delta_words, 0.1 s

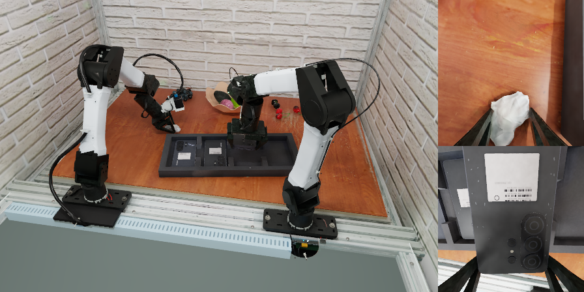R 83 602 823, -8 98 17, 100 9 -2, 78. L -190 687 1064, 56 82 8, 16 -1 -99, 49. Camera 701, 0 59 81, 100 0 0

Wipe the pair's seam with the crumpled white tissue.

R right 18 down 19 near 15 tipnear 3 ccw 1 tipright 6 close 41 L left 1 down 1 near 2 tipnear 1 tipleft 1 close 43
